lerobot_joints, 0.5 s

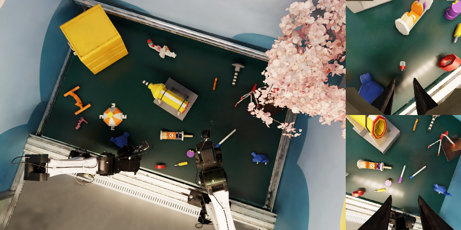R joints 32 67 72 -73 11 6, 227 -204 218, 42 3 -91, 38 -91 14, 52. L joints -72 64 31 -30 -16 -32, 123 88 55, 41 -31 -86, -59 -81 1, 39. Camera 173 -67 1404, 12 4 -99, 30 -95 0
{"right_j1.pos": 31.7, "right_j2.pos": 66.7, "right_j3.pos": 72.3, "right_j4.pos": -73.4, "right_j5.pos": 11.3, "right_j6.pos": 5.5, "right_grip.pos": 57, "left_j1.pos": -71.6, "left_j2.pos": 64.0, "left_j3.pos": 30.6, "left_j4.pos": -29.7, "left_j5.pos": -15.9, "left_j6.pos": -32.1, "left_grip.pos": 43}

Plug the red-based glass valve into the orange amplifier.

{"right_j1.pos": 31.7, "right_j2.pos": 66.7, "right_j3.pos": 72.3, "right_j4.pos": -73.4, "right_j5.pos": 11.3, "right_j6.pos": 5.4, "right_grip.pos": 57, "left_j1.pos": -71.5, "left_j2.pos": 63.9, "left_j3.pos": 29.0, "left_j4.pos": -27.6, "left_j5.pos": -17.0, "left_j6.pos": -31.2, "left_grip.pos": 43}
